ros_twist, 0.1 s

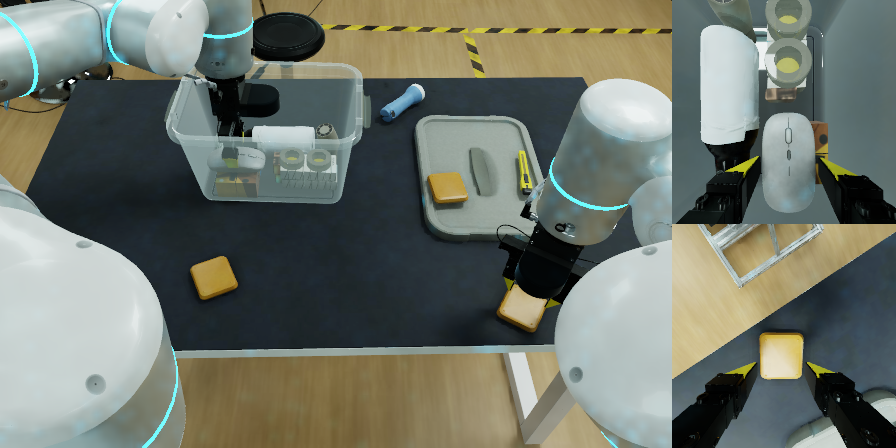R 539 -285 48, 0 0 -100, 55 83 0, 54. L 851 212 68, -5 1 -100, -100 6 5, 62. Camera 53 44 795, 65 -2 -76, -2 -100 1

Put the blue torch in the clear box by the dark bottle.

right_twist: {linear: {x: 0.000, y: 0.000, z: 0.000}, angular: {x: 0.00, y: 0.00, z: 0.00}}
right_gripper: {position: 0.054}
left_twist: {linear: {x: -0.001, y: 0.003, z: 0.051}, angular: {x: 0.00, y: 0.00, z: 0.00}}
left_gripper: {position: 0.061}
